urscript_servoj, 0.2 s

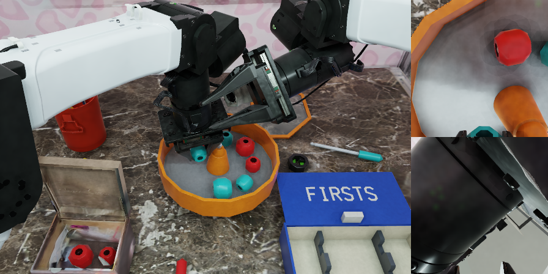R joints 22 112 97 -69 -75 45, 296 -17 244, -33 91 -25, -53 -39 -75, 32. L joints -41 127 116 -70 -2 -52, 358 6 106, 14 -8 -99, 19 -98 11, 26. Camera -56 19 543, 71 -4 -70, -6 -100 0
servoj([0.3772, 1.9514, 1.6978, -1.2125, -1.3128, 0.7914]) # right
rq_move(170) # right
servoj([-0.7085, 2.2084, 2.0243, -1.2289, -0.0312, -0.9029]) # left
rq_move(187) # left

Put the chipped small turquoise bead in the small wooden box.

servoj([-0.7069, 2.2391, 1.9445, -1.2141, -0.0613, -0.9066]) # left
rq_move(215) # left
